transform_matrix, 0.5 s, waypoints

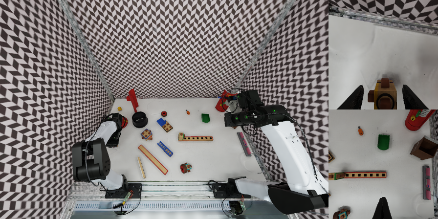R 293 -270 283, 47 1 -88, 5 -100 1, 0. L 258 433 71, -8 48 -87, 98 19 1, 57. Camera -44 66 797, 63 1 -78, 0 -100 -1
right matrix: 0.880 0.054 0.472 0.293 0.055 -0.998 0.013 -0.270 0.472 0.015 -0.881 0.283; gripper: 0.000
left matrix: -0.167 0.982 -0.085 0.258 0.858 0.187 0.478 0.433 0.486 0.007 -0.874 0.071; gripper: 0.057

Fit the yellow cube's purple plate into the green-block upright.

right matrix: 0.880 0.054 0.472 0.293 0.055 -0.998 0.013 -0.270 0.472 0.014 -0.881 0.283
left matrix: -0.162 0.983 -0.091 0.261 0.858 0.186 0.478 0.434 0.487 0.000 -0.874 0.064
